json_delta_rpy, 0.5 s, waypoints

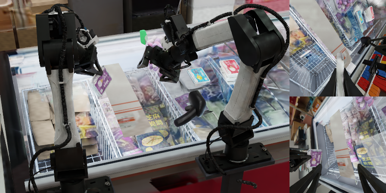R 345 -92 544, 58 39 -71, -18 -79 -58, 85. L 388 73 546, 7 -61 -79, -54 -69 48, 15. Camera -874 312 1351, 78 -25 -58, -30 -95 0

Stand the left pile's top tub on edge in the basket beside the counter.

{"right": {"position": {"x": 20.7, "y": -70.2, "z": -21.3}, "rotation": {"roll": -12.2, "pitch": 4.0, "yaw": 4.2}, "grip": 0.91}, "left": {"position": {"x": 10.8, "y": 23.7, "z": -17.1}, "rotation": {"roll": 6.0, "pitch": -4.7, "yaw": -10.1}, "grip": 0.13}}
